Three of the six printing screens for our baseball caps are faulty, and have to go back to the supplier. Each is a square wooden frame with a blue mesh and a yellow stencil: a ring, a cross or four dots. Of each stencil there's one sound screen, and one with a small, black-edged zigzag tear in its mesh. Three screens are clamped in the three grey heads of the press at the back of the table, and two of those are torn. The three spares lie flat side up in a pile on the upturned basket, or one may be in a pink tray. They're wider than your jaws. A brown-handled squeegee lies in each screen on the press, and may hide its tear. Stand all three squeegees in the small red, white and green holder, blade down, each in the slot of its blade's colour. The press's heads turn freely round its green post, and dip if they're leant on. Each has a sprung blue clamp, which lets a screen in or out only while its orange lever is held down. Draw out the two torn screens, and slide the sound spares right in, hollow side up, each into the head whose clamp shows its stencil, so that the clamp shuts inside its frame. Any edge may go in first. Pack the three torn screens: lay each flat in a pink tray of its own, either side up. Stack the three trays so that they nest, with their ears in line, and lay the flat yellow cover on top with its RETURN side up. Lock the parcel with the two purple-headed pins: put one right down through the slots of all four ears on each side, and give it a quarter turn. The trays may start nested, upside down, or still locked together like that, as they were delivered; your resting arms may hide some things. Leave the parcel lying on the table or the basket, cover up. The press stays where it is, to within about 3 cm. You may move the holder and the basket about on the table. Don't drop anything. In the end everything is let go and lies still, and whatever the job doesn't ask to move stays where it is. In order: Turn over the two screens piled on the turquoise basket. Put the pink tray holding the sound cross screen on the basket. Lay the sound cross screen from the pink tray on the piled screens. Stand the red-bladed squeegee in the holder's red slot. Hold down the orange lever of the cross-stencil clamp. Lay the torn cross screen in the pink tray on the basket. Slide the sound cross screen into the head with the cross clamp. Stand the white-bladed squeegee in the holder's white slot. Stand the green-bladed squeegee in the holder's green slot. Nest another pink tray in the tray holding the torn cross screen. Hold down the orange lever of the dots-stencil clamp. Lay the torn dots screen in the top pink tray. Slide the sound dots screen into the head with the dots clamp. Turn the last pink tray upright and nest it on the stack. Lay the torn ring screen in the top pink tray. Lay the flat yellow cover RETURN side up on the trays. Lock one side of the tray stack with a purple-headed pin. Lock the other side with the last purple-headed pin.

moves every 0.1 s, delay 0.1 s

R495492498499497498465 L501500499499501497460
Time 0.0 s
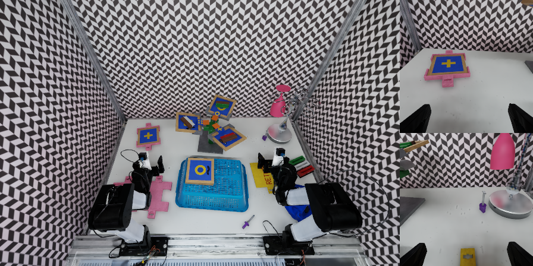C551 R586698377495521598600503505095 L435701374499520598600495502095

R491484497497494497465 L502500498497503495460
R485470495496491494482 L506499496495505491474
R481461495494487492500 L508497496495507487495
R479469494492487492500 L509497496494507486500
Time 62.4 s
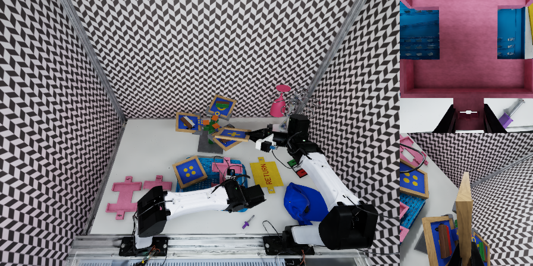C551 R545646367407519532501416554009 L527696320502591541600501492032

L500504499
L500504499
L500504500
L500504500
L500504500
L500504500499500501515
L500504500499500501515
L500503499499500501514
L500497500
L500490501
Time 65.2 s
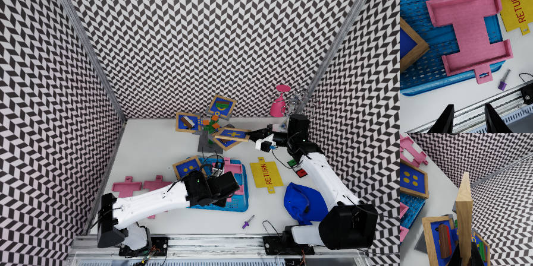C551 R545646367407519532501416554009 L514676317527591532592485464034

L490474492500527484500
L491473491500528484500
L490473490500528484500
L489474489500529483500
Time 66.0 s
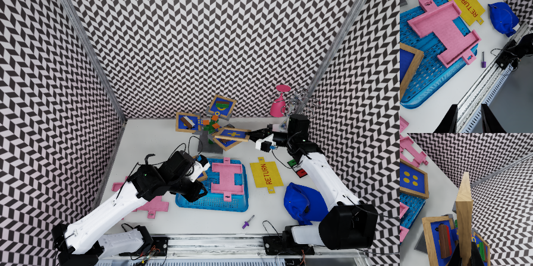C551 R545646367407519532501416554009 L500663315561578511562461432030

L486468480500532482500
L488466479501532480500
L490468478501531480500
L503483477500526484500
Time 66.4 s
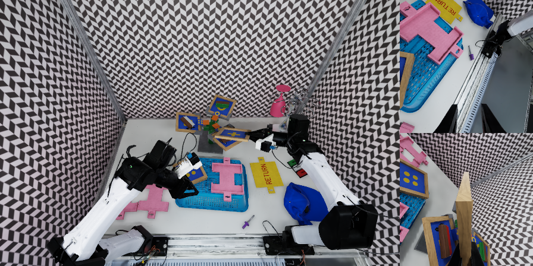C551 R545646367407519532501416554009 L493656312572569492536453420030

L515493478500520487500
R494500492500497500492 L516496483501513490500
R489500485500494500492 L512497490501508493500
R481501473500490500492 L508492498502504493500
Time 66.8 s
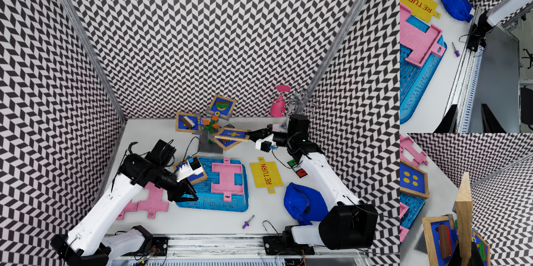C551 R544646366407519531501416554009 L495656307574565480522449417030

R475502462500486500492 L507491499503503493500
R475501458501485500492 L506491499502503494500
R475500456502485501492 L506491498502503494500
R475503455502485501492 L505493498501503495500
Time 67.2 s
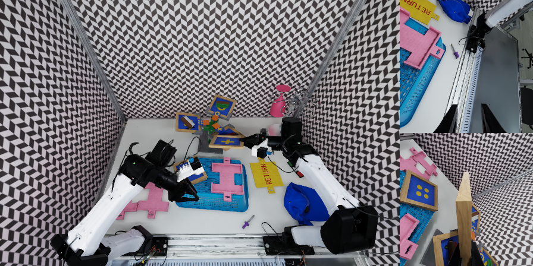C551 R536648357404519518493416554009 L496655307575563480520450416030

R475506455501485501492 L503494499501502496500
R475508456502484501492 L502496500
R476509458502485501492
R477511459502485501492
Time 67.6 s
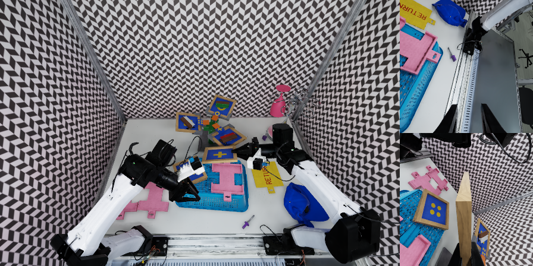C551 R527652344402519502485417554009 L497654307577560479516449415030

R478513460503486501492
R479514461504486502492
R480514463505487502492
R487507474505491502492
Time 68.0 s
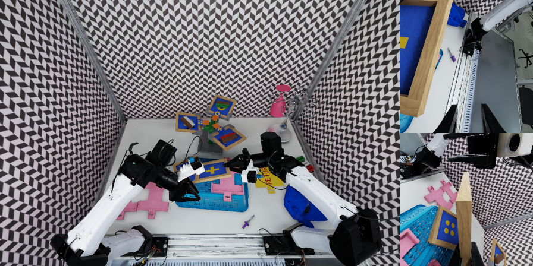C551 R520659333403520488476419553009 L497654307577560479516450415030

R489504478505492503492
R490504481505493503492
R489507479504492502492
R490505480503493502492
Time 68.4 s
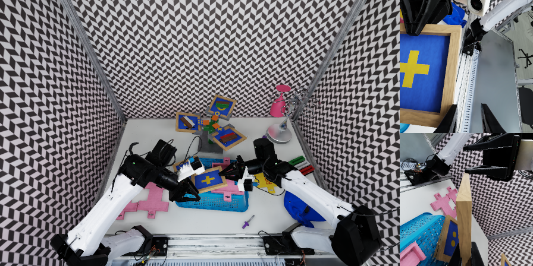C551 R517662328404520482474417550009 L497654306577560478516449415030

R491503482503493502492
R494504486502495502492
R496504489502496502492
R496504490501496501492
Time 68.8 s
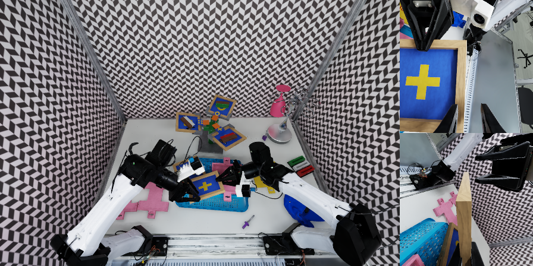C551 R514664323405519477472416547009 L497654306577560478516449415030

R496504490501496501492 L499502501
R495504490501496501492 L499502501
R496506491500497501492
R497505493
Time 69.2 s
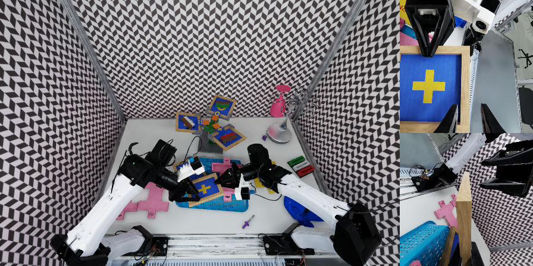C551 R512665321405519474471416545009 L497654306577560479516450415030

R498503495
R499500497
R499501497
R500501497
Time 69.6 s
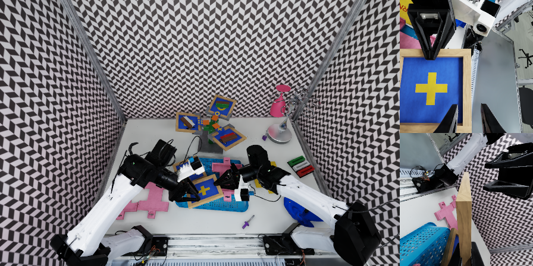C551 R512665321405518474471415545009 L497654307577560479516450415030

R500501497
R500502497
R500501497
hold
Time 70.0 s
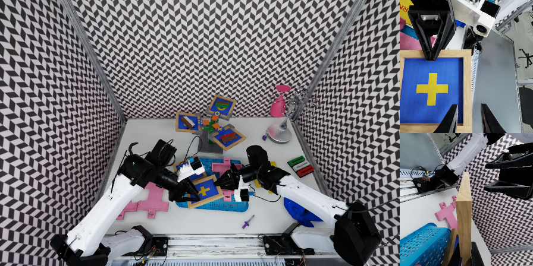C551 R512666320405518473471416545009 L497654307577560479516450415030

hold
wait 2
L506504500
L511508500
L514510499
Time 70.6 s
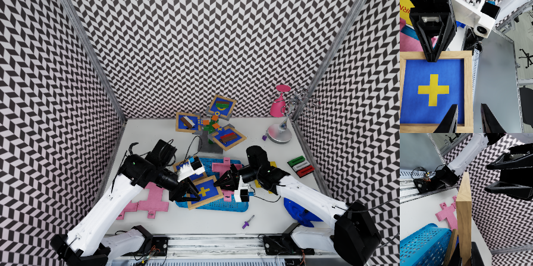C551 R512666320405518473471416546009 L498655306577560479515450415030

L513509500
L512506501
L511505501
L509504501
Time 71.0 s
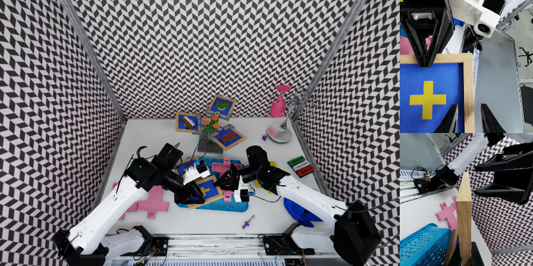C551 R512666320405518473471416546009 L502658305576561478515450415030

L508504501
L508504501
L508505500
L507504501
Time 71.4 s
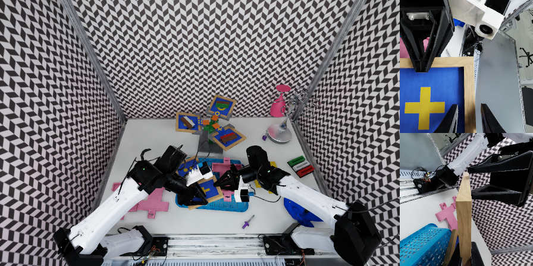C551 R512666320405518473471416545009 L504660305576561478515450415030

L505502502
L503500502
L502500501
hold
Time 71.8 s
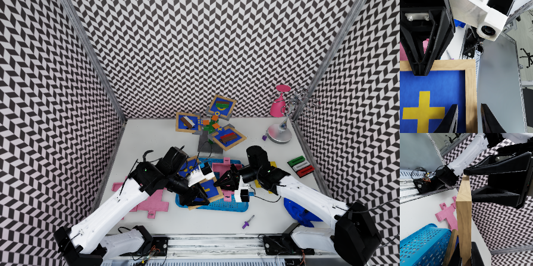C551 R512666320405518473471416545009 L505660305577561479516450415030

hold
hold
L500500500499500500470
L500500500499500500470
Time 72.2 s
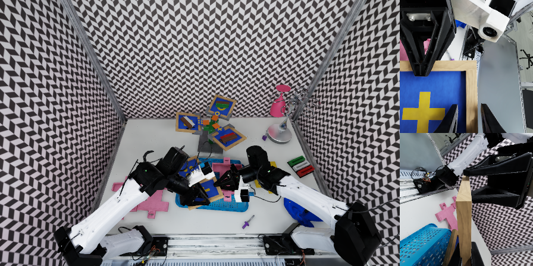C551 R512666320405518473471416545009 L505660305577560478516449415012

L500501501500500501489
L500501501500500501489
L500501502500500501489
L500501502
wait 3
R500499500500499500534
R500499500500499500534
R500500500500500500524
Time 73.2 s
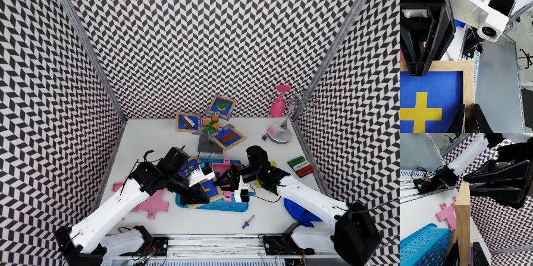C551 R512666319406518472471416545041 L505661306576562478518449416012

R499501502 L499496498
R499501503 L499494497
R499501503 L500494497
R506500506 L500494497
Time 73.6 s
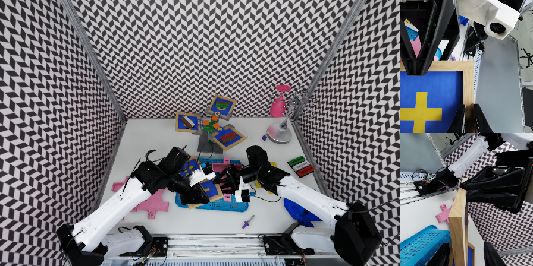C551 R512666319406517471471416545041 L505662306575562478518449416012

R513499509 L500495498
R523496511 L500496498
R530492512 L501497499
R530493507 L498502505502499501490
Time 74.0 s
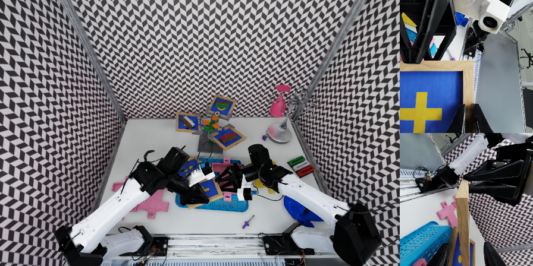C551 R517665323405519474471415545041 L505661305576562479517450415012

R527495502 L494506512504498502490
R518501497498497500500 L487515523508496506490
R510504496497498499500 L482522533512494510490
R505505495496498499500 L484522528511495510490
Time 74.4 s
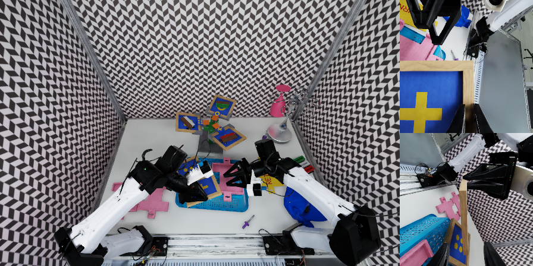C551 R523663324405519474471414542041 L502661310576564485520456413012

R503503498497499500500 L483527531511495512490
R503501500497499500500 L481530534512494513490
R502500501 L481530532511494513490
R502500502 L479534534512493514490
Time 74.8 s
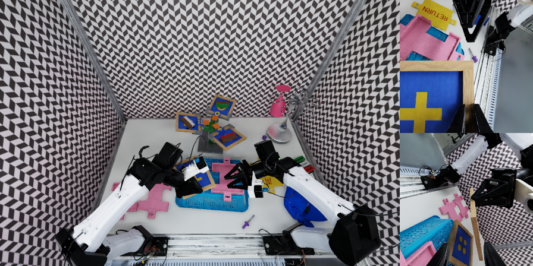C551 R523663323406519472470415543041 L498666318571571497528468409012

L479535536513493514490
L481533535512493513490
L483530533512494512490
L485527530511495511490
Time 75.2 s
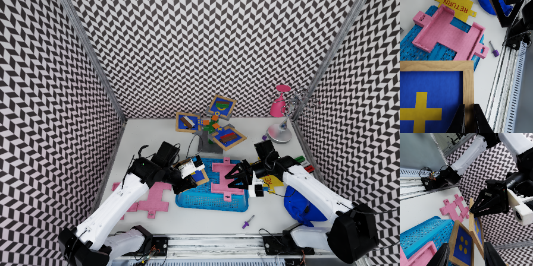C551 R524664323406519472470416544041 L493672325564576507534480408012

L485526528509495510490
L487524525508495509490
L489522521506495508490
L491519516504496507490
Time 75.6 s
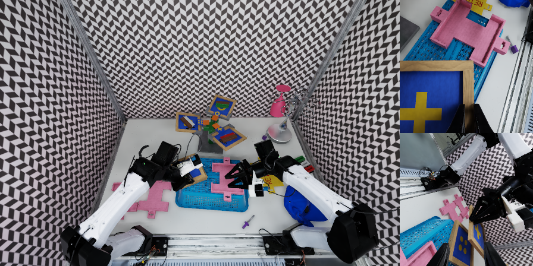C551 R524663323406519472470416544041 L490676332559579517538491408012

L493518513503496506490
L494520511502497506490
L495522509502497505490
L496522509502497505490
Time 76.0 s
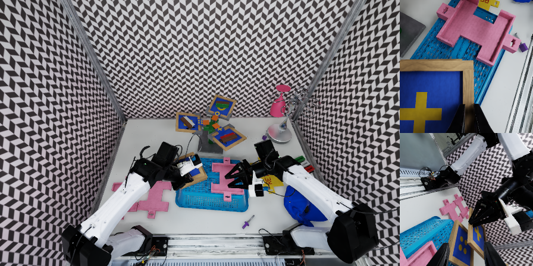C551 R524663323406519472470416544041 L489678334556580519539495408012

L496522509502497505490
L497518508502497504490
L497515507502497504490
L497512506501498504490
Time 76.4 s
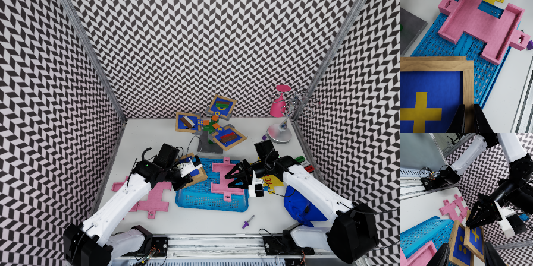C551 R524663323406519472470416544041 L489681335555581521540497408012

L497511505501498503490
L497511504500498503490
L497511504500498503490
L497510503500498503490
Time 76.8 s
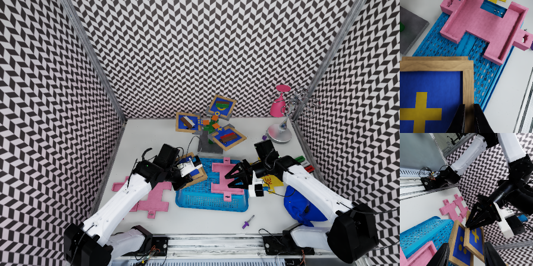C551 R524663323406519472470416544041 L488682335554581523541498409012

L498507502
L499504501
hold
hold
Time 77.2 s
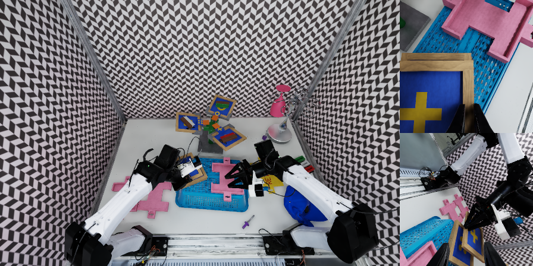C551 R524663323406519472470416544041 L488684336552582524542500409012

hold
hold
L505506502
L510511504499501501490
L513514506
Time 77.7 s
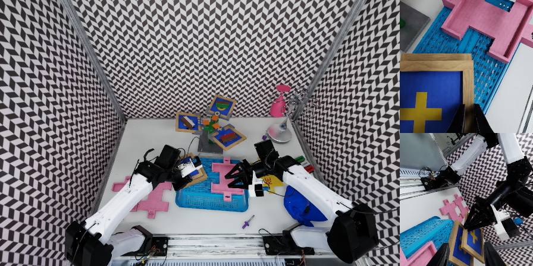C551 R524663323406519472470416544041 L489685336552583522541499409012

L512513507
L509509508502500500490
L507506507
L505505506
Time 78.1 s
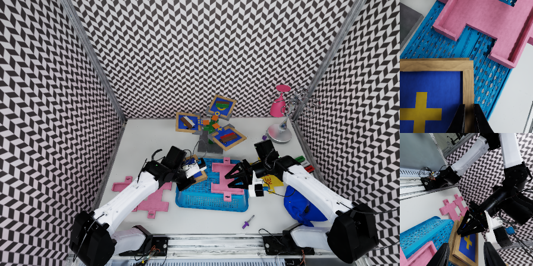C551 R524663323406519472470416544041 L492690338551584521540499408012

L503506504
L502507503
L501507502500499500490
L501506501
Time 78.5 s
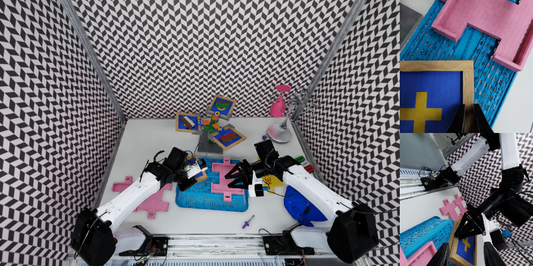C551 R524663323406519472470416545041 L493693338551583522540500408012

L500504501
L500503500
L499503499
L498503499
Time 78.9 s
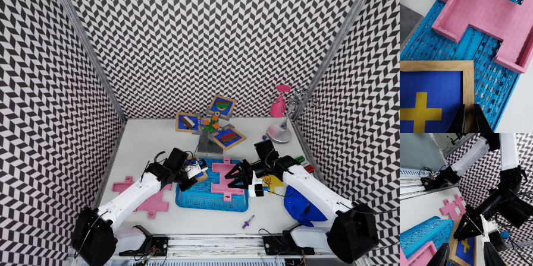C551 R524663323406519472470416545041 L493693339551583523540501408012

L498502499
L498503499
L498502499
L498503499
L498502499
L498502499
L499502498
L499502498
L499502498
L498502499
L498502499
L499502499
L499502498
L499502498
L499502499
L499502499
L499502499
L499502499
L499502499
L499502499
L499502498
L499502498499500501514
L499502499499500501514
L499501499499500501512
